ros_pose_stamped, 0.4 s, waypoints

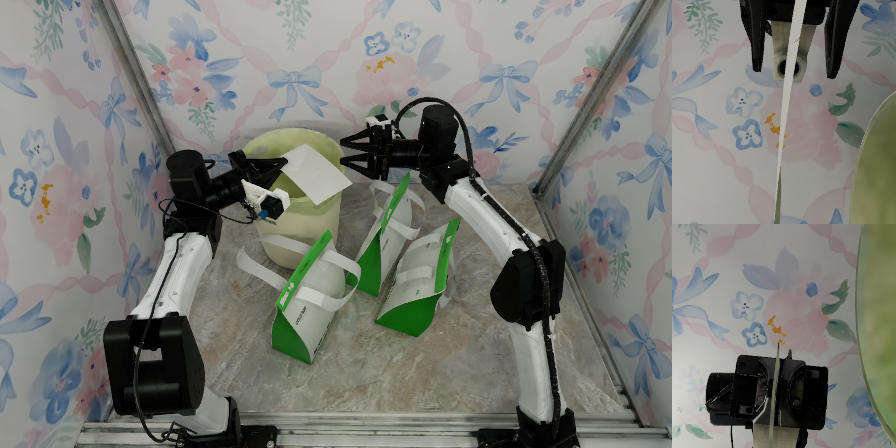R 473 69 389, 3 100 0, 3 0 -100, 47. L 430 200 392, 60 -80 2, -5 -6 -100, 0. Camera -143 84 899, 64 1 -77, 1 -100 0
right_pose: {position: {x: 0.4727, y: 0.0693, z: 0.3886}, orientation: {x: -0.707, y: 0.002, z: -0.020, w: 0.706}}
right_gripper: {position: 0.0471}
left_pose: {position: {x: 0.4297, y: 0.2004, z: 0.3923}, orientation: {x: -0.245, y: 0.656, z: -0.685, w: 0.199}}
left_gripper: {position: 0.0002}

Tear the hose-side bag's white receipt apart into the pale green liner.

right_pose: {position: {x: 0.4610, y: 0.0816, z: 0.3786}, orientation: {x: -0.707, y: 0.005, z: 0.004, w: 0.707}}
right_gripper: {position: 0.0459}
left_pose: {position: {x: 0.4382, y: 0.2067, z: 0.3812}, orientation: {x: -0.258, y: 0.656, z: -0.679, w: 0.202}}
left_gripper: {position: 0.0000}
